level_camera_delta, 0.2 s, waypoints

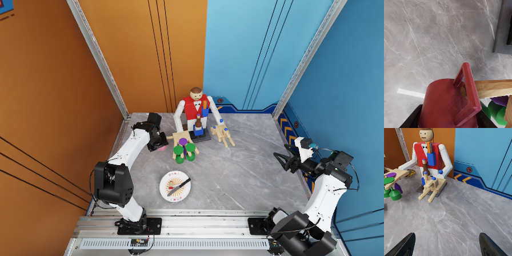R 392 599 372, -54 25 80, 83 0 56, 74. L -176 731 488, 10 95 31, 92 -20 33, 56. Camera 885, -1 77 64, 100 1 0

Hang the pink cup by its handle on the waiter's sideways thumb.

R500500500500500500501 L509502505501502497459
